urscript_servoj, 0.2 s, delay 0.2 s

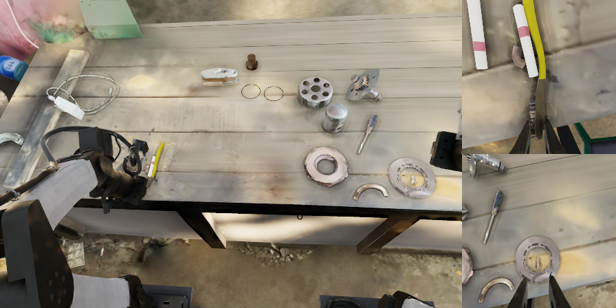R joints -25 78 57 -36 -7 -10, 325 -378 142, 54 -12 -83, -22 -98 0, 20. L joints 16 86 43 -35 8 30, 269 304 21, 24 -7 -97, -24 -97 1, 13. Camera -2 -8 700, 49 11 -86, 6 -99 -9
servoj([-0.4402, 1.3677, 1.0036, -0.6326, -0.1145, -0.1750]) # right
rq_move(200) # right
servoj([0.2843, 1.5069, 0.7563, -0.6171, 0.1469, 0.5158]) # left
rq_move(219) # left

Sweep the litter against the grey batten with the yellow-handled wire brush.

rq_move(201) # right
servoj([0.4829, 1.6939, 0.9827, -0.7246, 0.2433, 0.9930]) # left
rq_move(255) # left
